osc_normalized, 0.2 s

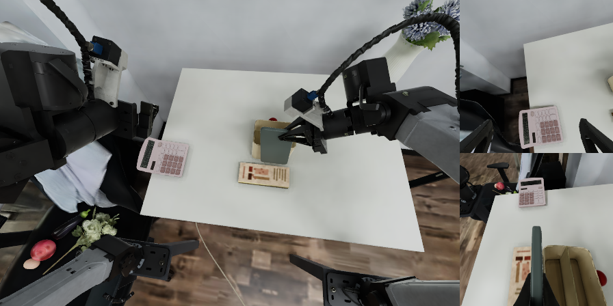R 331 -65 189, -2 84 -54, 100 -3 -9, 9. L 318 261 298, 76 2 -65, -12 -98 -17, 92. Camera 97 12 614, 38 10 -92, 12 -99 -6

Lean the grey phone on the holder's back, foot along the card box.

[0.000, 0.000, 0.000, 0.000, 0.000, 0.000, 1.00, -0.002, 0.000, -0.005, 0.003, 0.001, 0.000, -1.00]
